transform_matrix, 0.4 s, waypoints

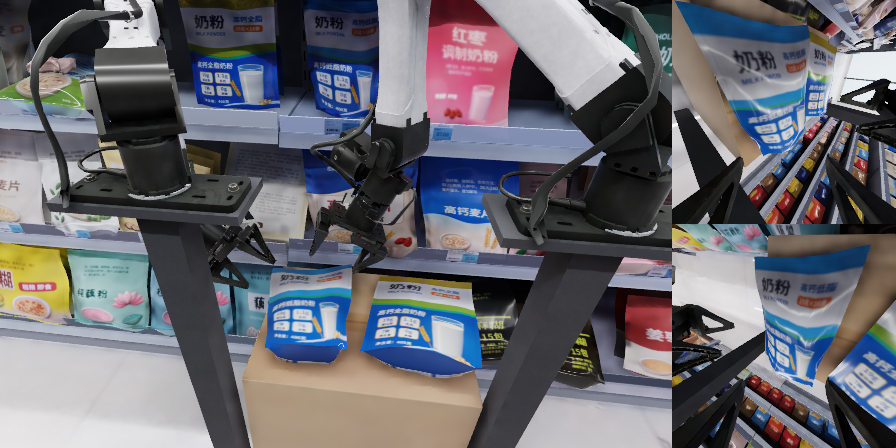R 161 60 -147, -11 44 -89, 12 -88 -45, 83. L 146 208 -181, -6 -77 -63, 1 -64 77, 83. Camera -362 3 282, 83 9 -56, 12 -99 1
right matrix: 0.986 0.122 -0.113 0.161 0.160 -0.885 0.437 0.060 -0.047 -0.449 -0.892 -0.147; gripper: 0.083
left matrix: 0.998 0.010 -0.061 0.146 -0.041 -0.636 -0.771 0.208 -0.046 0.772 -0.634 -0.181; gripper: 0.083

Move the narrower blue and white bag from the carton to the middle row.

right matrix: 0.986 0.102 -0.134 0.155 0.152 -0.886 0.438 0.061 -0.074 -0.452 -0.889 -0.146
left matrix: 0.998 0.001 -0.064 0.142 -0.050 -0.623 -0.780 0.208 -0.040 0.782 -0.622 -0.179
